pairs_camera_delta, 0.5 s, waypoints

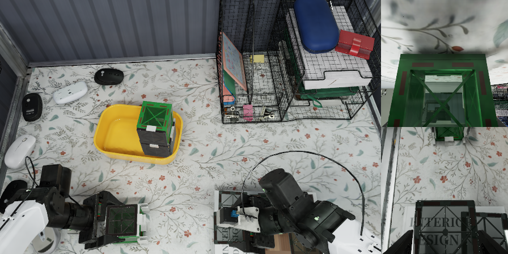R 102 237 758, -66 34 67, 2 -89 46, 74. L -173 237 790, 72 31 62, -5 -87 49, 77. Camera 864, -1 -49 -87

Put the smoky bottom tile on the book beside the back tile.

R: position x=+72 y=+24 z=-10 rotation rx=-1.7 ry=+0.0 rz=-1.3 grip=-10 | L: position x=-5 y=+3 z=+3 rotation rx=+0.3 ry=-2.2 rz=+1.1 grip=-41
